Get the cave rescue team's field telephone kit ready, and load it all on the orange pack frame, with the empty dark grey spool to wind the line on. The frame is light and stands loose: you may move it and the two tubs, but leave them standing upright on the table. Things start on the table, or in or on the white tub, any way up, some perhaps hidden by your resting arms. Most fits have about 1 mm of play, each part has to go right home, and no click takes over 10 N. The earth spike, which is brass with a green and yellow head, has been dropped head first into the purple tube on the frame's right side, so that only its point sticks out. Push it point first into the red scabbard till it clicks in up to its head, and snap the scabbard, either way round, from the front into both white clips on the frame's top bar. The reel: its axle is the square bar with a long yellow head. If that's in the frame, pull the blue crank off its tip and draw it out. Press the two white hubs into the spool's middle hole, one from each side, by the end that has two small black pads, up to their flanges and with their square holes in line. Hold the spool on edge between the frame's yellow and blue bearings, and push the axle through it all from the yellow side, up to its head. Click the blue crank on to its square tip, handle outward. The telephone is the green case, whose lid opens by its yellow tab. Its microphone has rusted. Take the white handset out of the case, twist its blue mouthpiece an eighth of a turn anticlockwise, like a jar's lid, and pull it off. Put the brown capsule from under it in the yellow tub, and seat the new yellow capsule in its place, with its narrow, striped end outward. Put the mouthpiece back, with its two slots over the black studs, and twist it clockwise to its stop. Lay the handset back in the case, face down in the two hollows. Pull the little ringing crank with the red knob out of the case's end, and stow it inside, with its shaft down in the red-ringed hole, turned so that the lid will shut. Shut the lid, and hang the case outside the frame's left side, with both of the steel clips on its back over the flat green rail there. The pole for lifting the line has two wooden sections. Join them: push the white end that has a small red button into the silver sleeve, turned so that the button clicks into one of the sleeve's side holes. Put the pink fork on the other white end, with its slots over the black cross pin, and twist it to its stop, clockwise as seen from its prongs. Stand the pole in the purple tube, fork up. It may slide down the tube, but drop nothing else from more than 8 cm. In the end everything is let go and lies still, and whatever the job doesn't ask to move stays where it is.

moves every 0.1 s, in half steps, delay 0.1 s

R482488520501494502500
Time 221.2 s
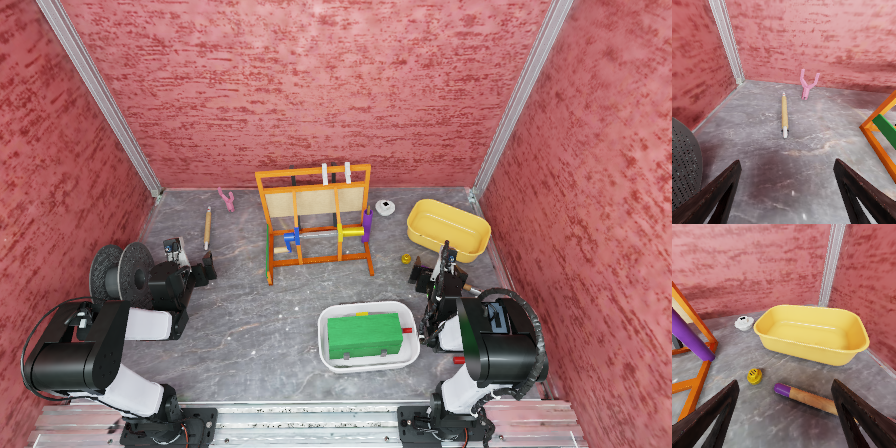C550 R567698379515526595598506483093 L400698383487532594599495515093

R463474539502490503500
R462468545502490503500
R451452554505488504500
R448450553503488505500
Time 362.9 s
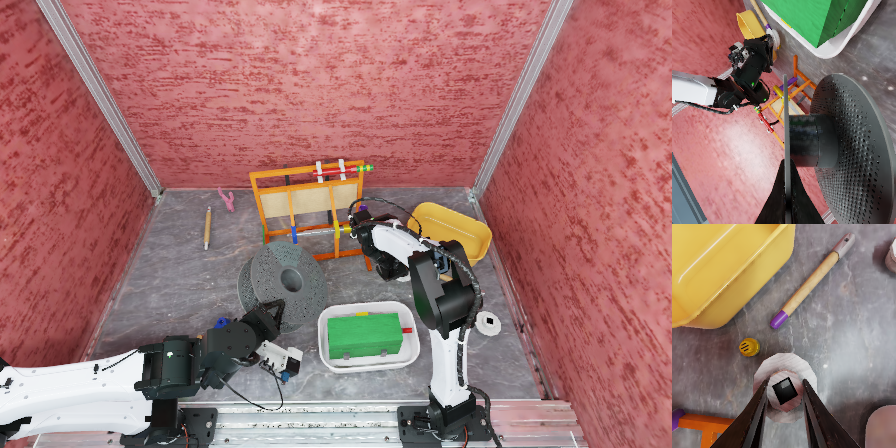C550 R548709378553583518522508403034 L471665331545536582438578499003

R528532469480498479490 L483496510508486505498
R527532467480498479490 L484496512508486505498
R527532467480498479490 L484496512508486505498
R528532469480498479490 L484496512508486505498
R527532467480498479490 L484496512508486505498
R527532467480498479490 L483494510508486505498
R528532469480498479490 L485494509508486505498
R528532469480498479490 L486494508507490503498
R527532467480498479490 L488496507506490501498
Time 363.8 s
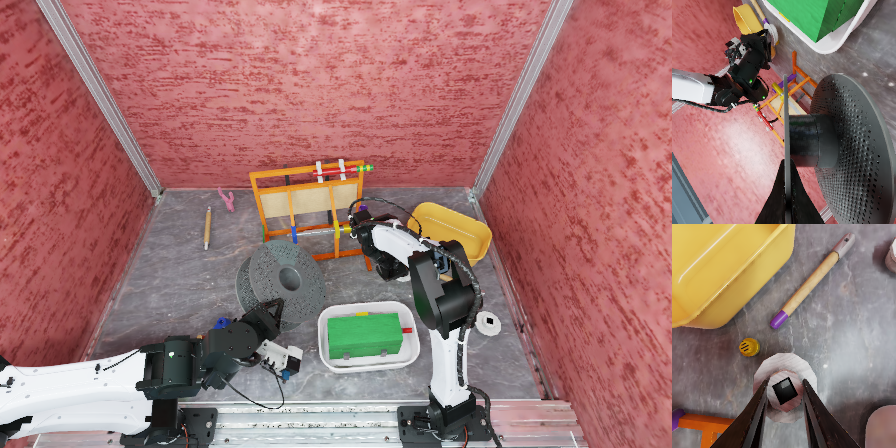C550 R548709378553583518522508403034 L471665332543535583437578499003

R528532469480498479490 L488496507504492502498
R528532469480498479490 L488496507504492502498
R528532469480498479490 L490498506504492502498
R527532467480498479490 L490496506504492502498
R527532467480498479490 L490496506504492502498
R524530471482498483490 L490496506504492502498
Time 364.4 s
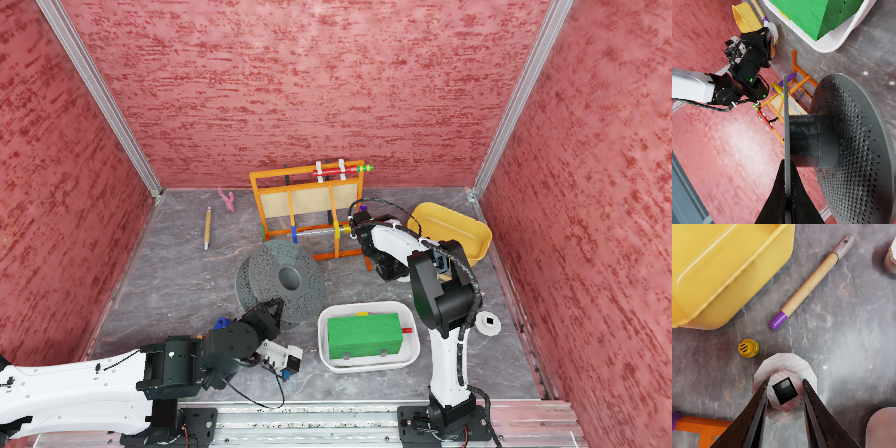C550 R548710378554582518522507403034 L471664332542535583437578499003

R522522475485498483490 L490498506504492502498
R520520476486498485490 L490498506504492502498
R520522476486500485490 L489498505504492502498
R518522475486500485490 L489498505504492502498
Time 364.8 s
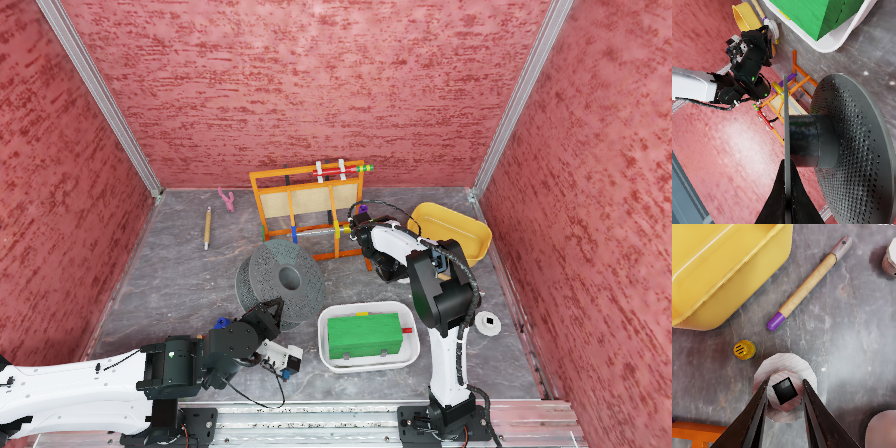C550 R549710378555582517522506403034 L471664332542535584437578499003

R518522475486498485490 L487498506504492502498
R519522477486498485490 L489498505504492502498
R520520476486498485490 L489498505504492502498
R520520476486498485490 L489498505504492502498
R520522476486500485490 L489498505504492502498
R519520477487500487490 L489498505504492502498
R519520477485498488490 L491498505504494502498
R519520477484498486490 L491500505
R519520477487500487490 L493500504
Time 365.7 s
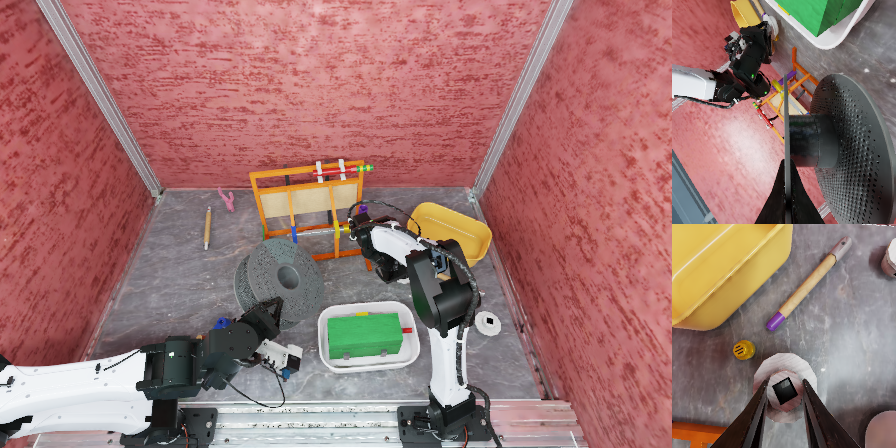C550 R549710378555582517522506403034 L470664332541534584437577499003

R519520477487500487490 L493500504
R519520477487500487490 L493500504
R519520477487498487490 L493500504
R519528477485498488490 L493500504
R519534477487498487490 L493500504
R519536477487500487490 L495500503
R519538477487500487490
R517540478487500487490
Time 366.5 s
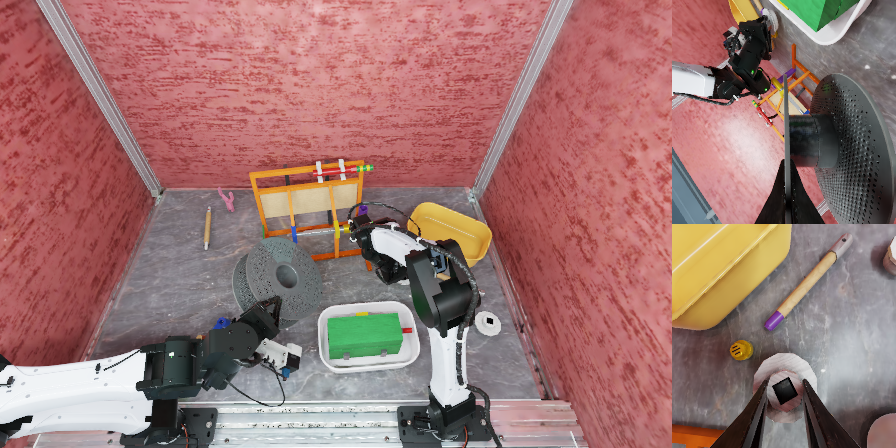C550 R549712377555582517522505403034 L470664332540534585436577499003

R517540478487498487490
R517536478487498487490
R517528478487498487490
R517524478487498487490
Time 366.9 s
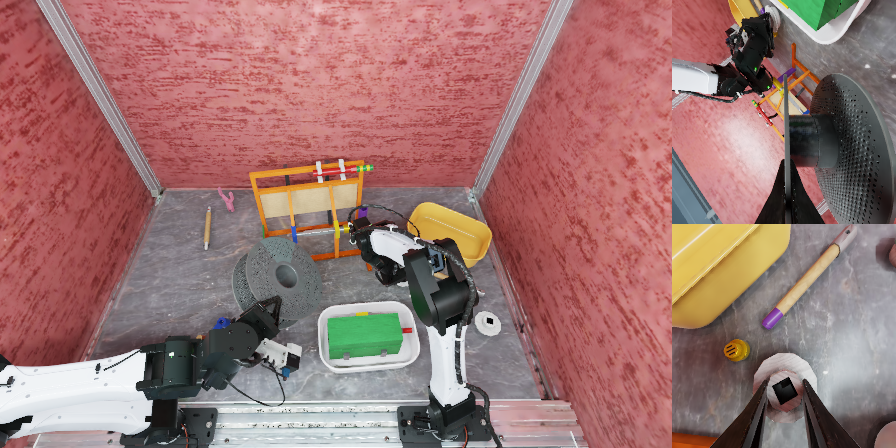C550 R549714377555582517522505403034 L470664332539534585436577499003

R517522478487500487490
R517522478487500487490
R517522478487498487490
R517522478487498487490
R517520478487498487490
R517520478487498487490
R519520477487500487490
R519520477487500487490
R517520478487498487490
R517520478487498487490
R517528478487498487490
R517536478487498487490
R519536477487500487531
R518532475484500486531
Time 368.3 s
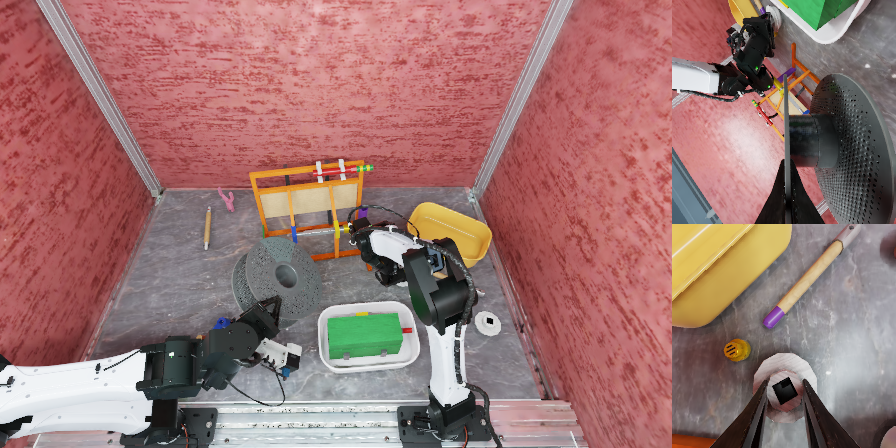C550 R549715378555582517522506403038 L470664332539534586436577499003

R519526477487498487521
R518526475485498488500
R518526475485500488500
R517526473485500488500
R517526473485500488500
R516526476485498488500
R511512477485498488500
R505500478485500488500
R501486478485500488500
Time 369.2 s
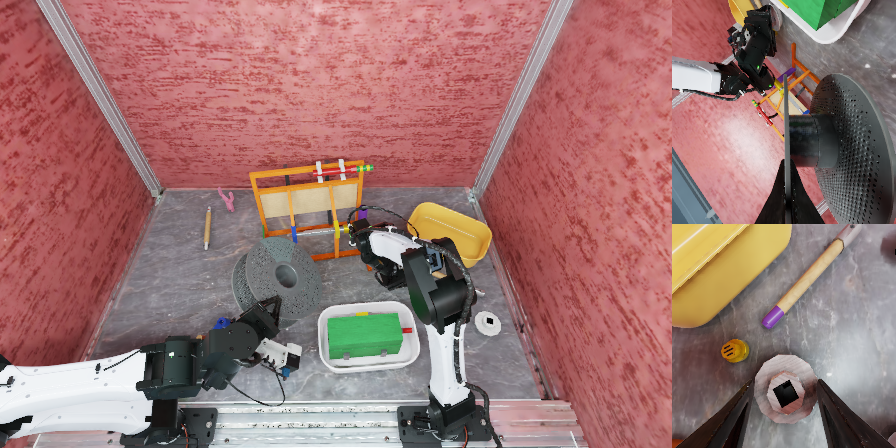C550 R549716377556581517522505403063 L470664332539534586436577499003

R497472483488500488500
R495460484486498492500
R497448480482498494500
R509452480473490510500
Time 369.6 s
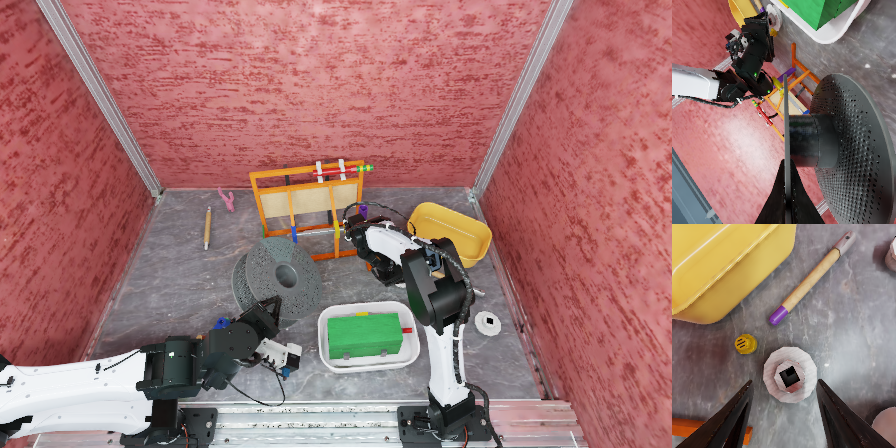C550 R546710378556581517523505403063 L470664332539534586436577499003

R520462479465482524500
R526472477456466543500
R530476484453454557500
R512478485455442565500
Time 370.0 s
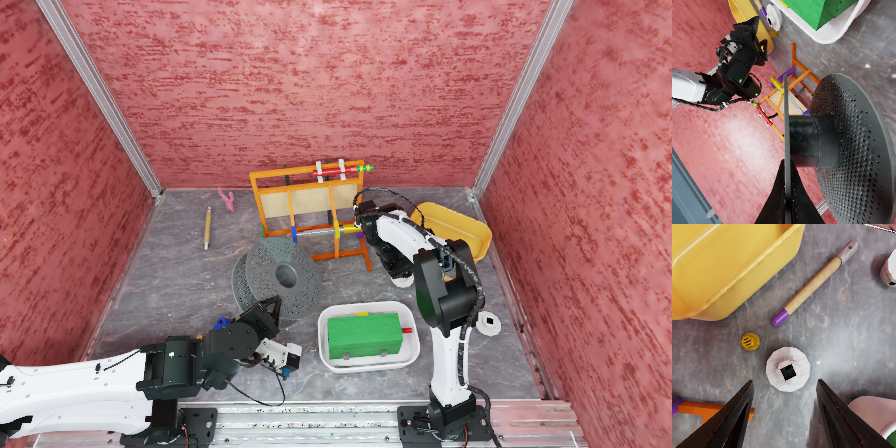C550 R549704379544589511530498405063 L470664332539534586436577499003

R489484486460434569500
R472490482468436562491
R465490481475442555491
R470494481481458538494
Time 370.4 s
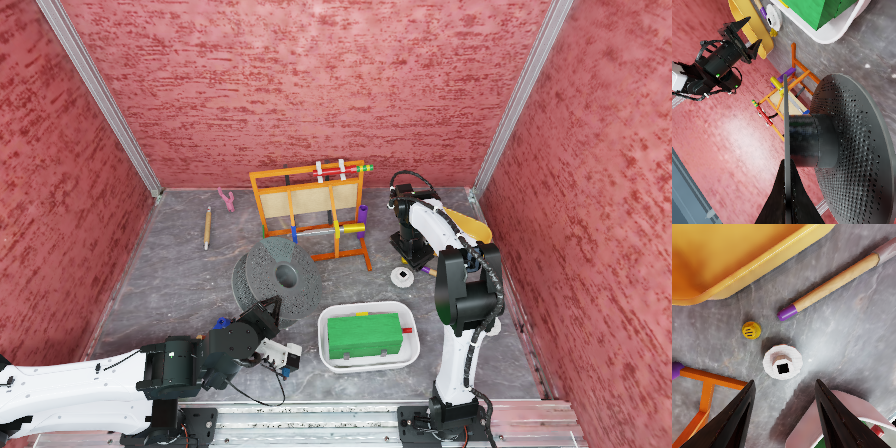C550 R551701379514599504553496415057 L470664332539534586436577499003

R477496481487474524500
R484500482489484513500
R492504484489492509500
R495504484490496506500
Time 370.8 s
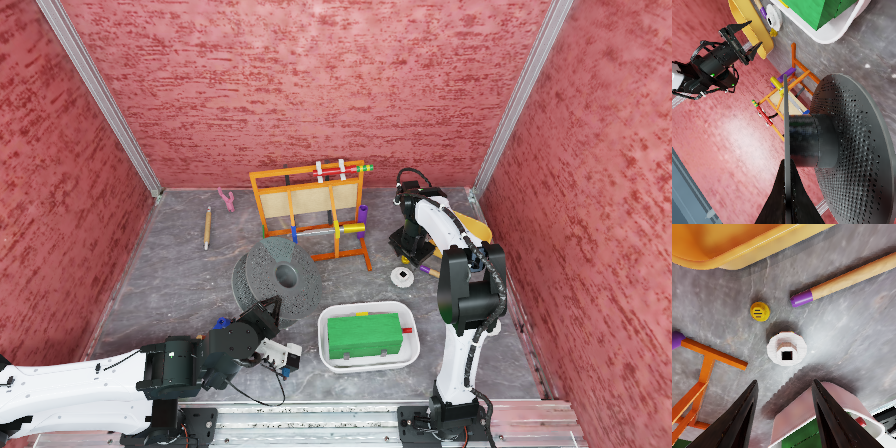C550 R548700379502600502564500423054 L470664332539534586436577499003

R498502485491496505500
R499504487493498504500
R498504489493498504500
R500504488493498504500
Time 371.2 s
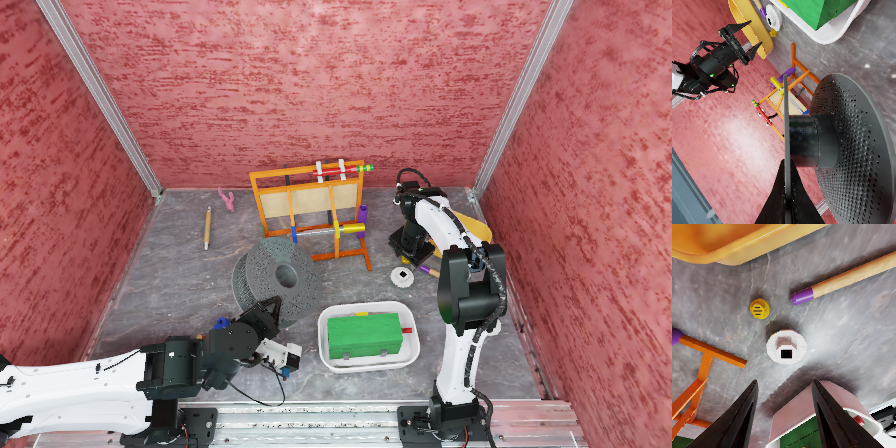C550 R548700378502600501565500424054 L469664332539534586436577499003

R500504488493498504500
R500504488493498504500
R500504488493498504500
R498504489493498504500
R500504488493500504500
R501502490493500504500
R501504490495500503500
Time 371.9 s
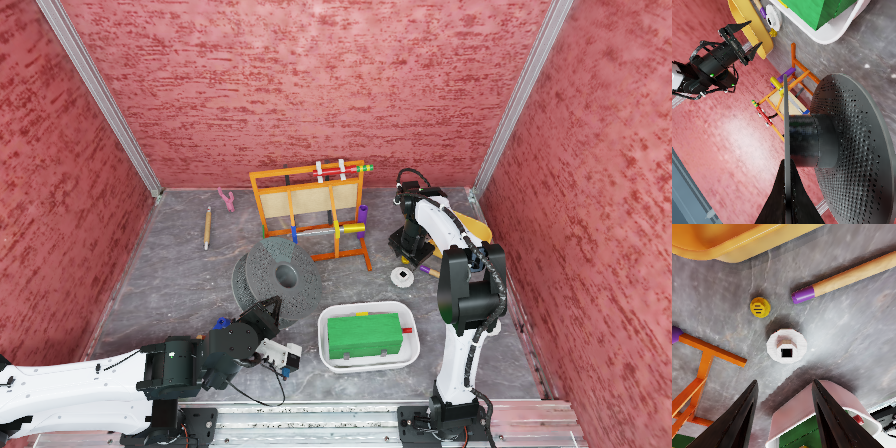C550 R547700378501600501565500424054 L469664332539534586436577499003

R501504490494500501500
R502504492
R502504492
R502504492
R502504492
R502504492
R500502493
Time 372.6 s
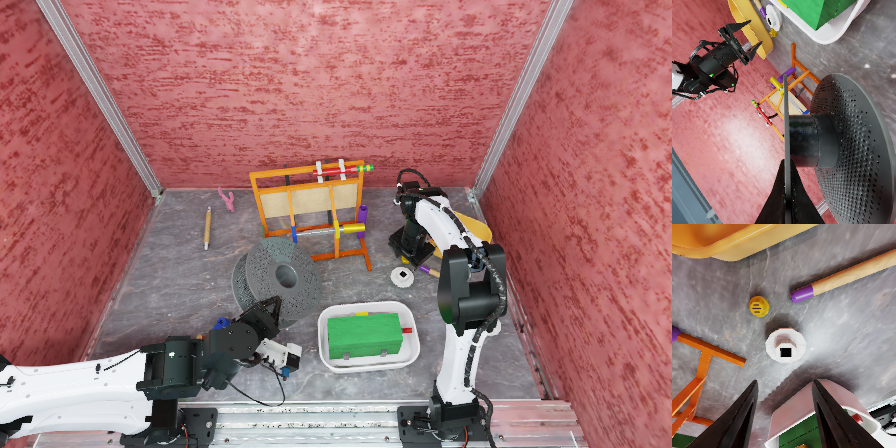C550 R548700378500600500565500424054 L469664332539534586436577499003

R500502496
hold
R499504498
R500504500
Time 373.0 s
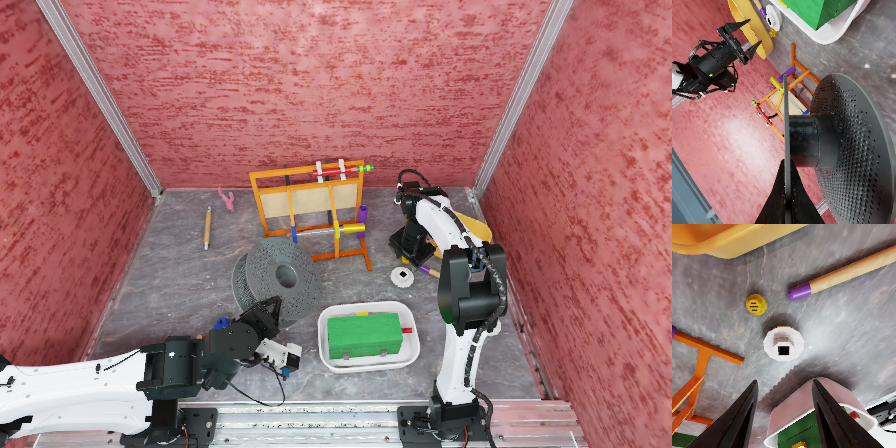C550 R548700377500600499565499424054 L469664332539534586436577499003

R500504500
R500504500
R500504500
R500504500
R500504500
R500504500
R499532503
R499552503502500499500
R499566503
R500570500
R499560506
R499550506
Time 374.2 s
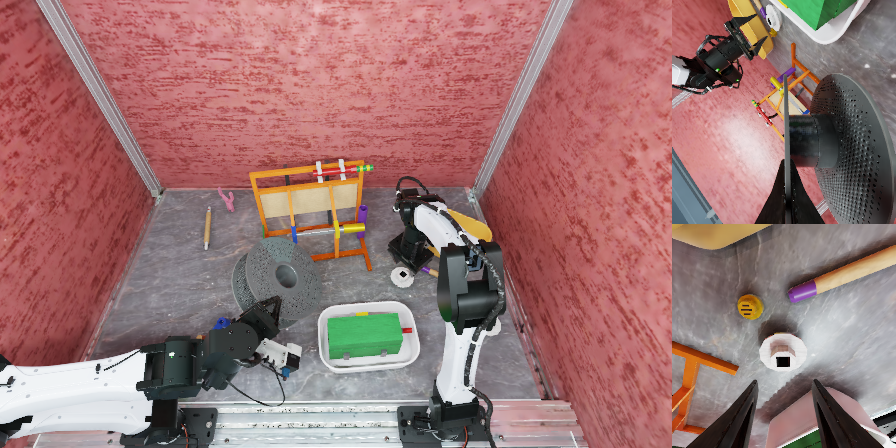C550 R548707377500600499565499424054 L469664332539534586436577499003

R499544503
R500538500
R499538498
R500538496
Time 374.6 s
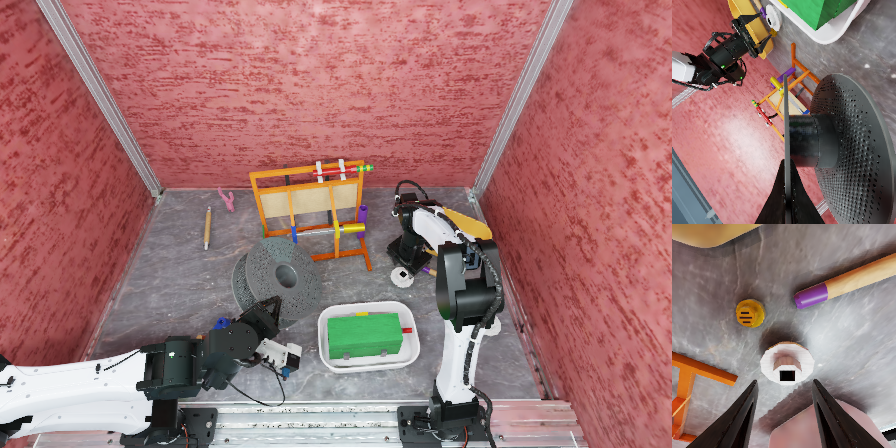C550 R548711378500600500565500424054 L469664332539534586436577499003

R500538493
R499536491
R499530491
R499524491
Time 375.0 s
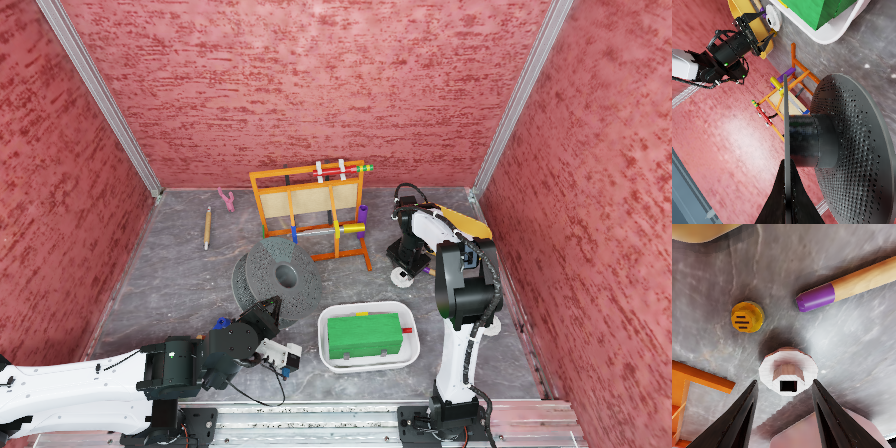C550 R548714378500600500565501424054 L469664332539534586436577499003

R499520491
R499520491
R500520488
R499518491
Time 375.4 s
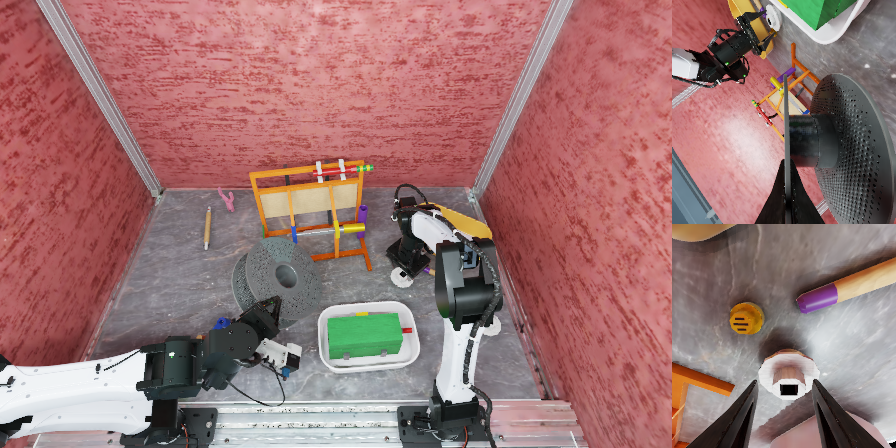C550 R548715378500600501565501424054 L469664332539534586436577499003

R499514494
R499512494
R500512493
R500512493
R499512494
R500512493
R499512491
R500512493
R500512493
R500510493
R499510491
R498514489
R499518487498498497500
R499518487
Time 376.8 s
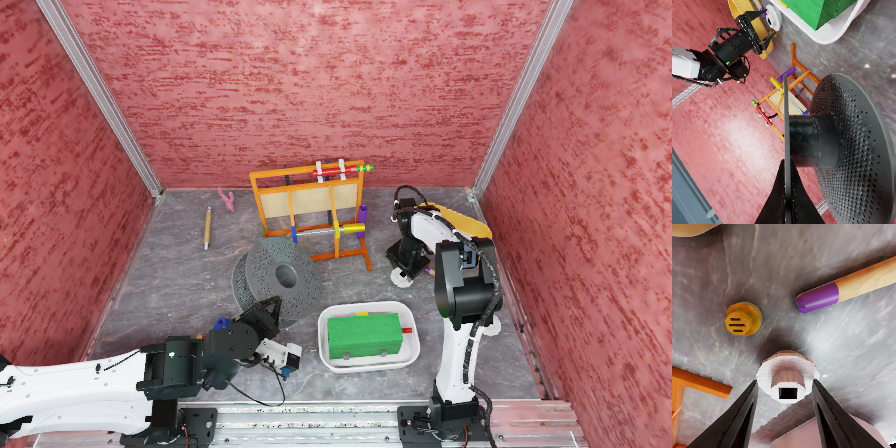C550 R548716378500600500565500424054 L469664332539534586436577499003

R499514491
R499504498
R501498502502500499500
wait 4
R498500501502498499465
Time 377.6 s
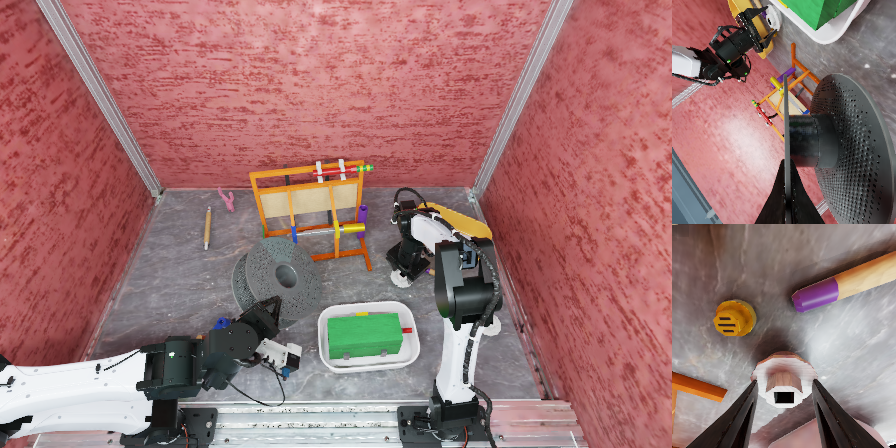C550 R548717377500600499565500424054 L469664332539534586436577499003

R498500501502500499465
R500500500500500500482
R500500500500500500488
R500500500500500500488
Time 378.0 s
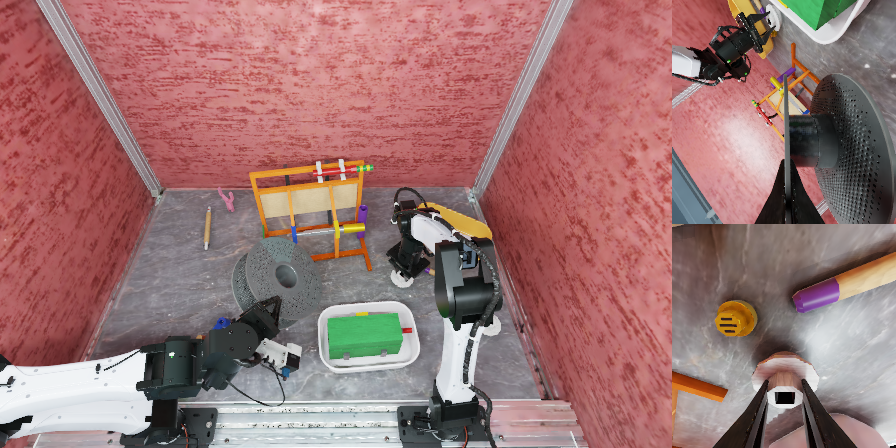C550 R548717377500600500565500424031 L469664332539534586436577499003

R500500500499500498488
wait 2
R500480500
R500462500
R501444502
R503434501
R502430496
